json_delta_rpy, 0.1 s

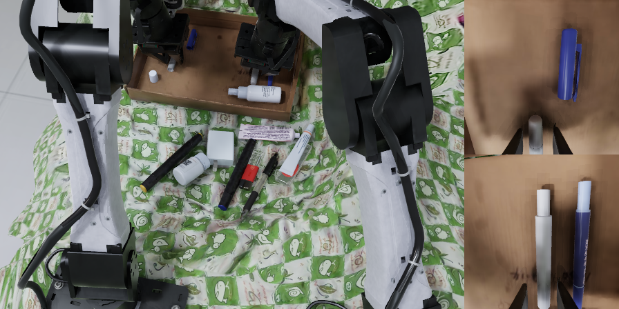R 452 64 43, 21 18 -96, 4 -98 -18, 24. L 449 226 40, 13 -17 -98, 1 -98 17, 24. Camera -118 -2 713, 49 10 -87, 20 -98 0

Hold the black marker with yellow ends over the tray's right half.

{"right": {"position": {"x": 0.2, "y": 0.7, "z": 16.9}, "rotation": {"roll": 0.9, "pitch": -1.8, "yaw": 0.0}, "grip": 0.27}, "left": {"position": {"x": 1.1, "y": 1.6, "z": 16.0}, "rotation": {"roll": 0.0, "pitch": -2.0, "yaw": 0.3}}}
